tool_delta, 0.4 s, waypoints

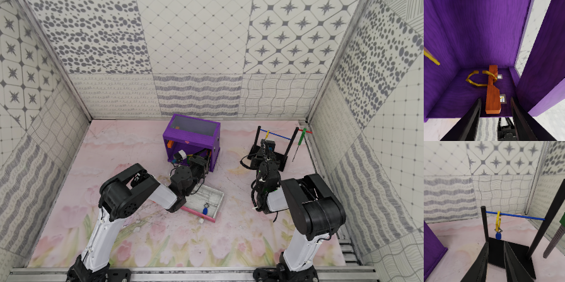R 216 727 549, 18 8 98, 98 1 -18, 25. L -13 764 551, 47 -2 88, -1 -100 -1, 49. Camera 884, 0 78 63, 100 -1 0

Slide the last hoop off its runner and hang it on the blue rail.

R501505482496499500501 L501496501501499502501
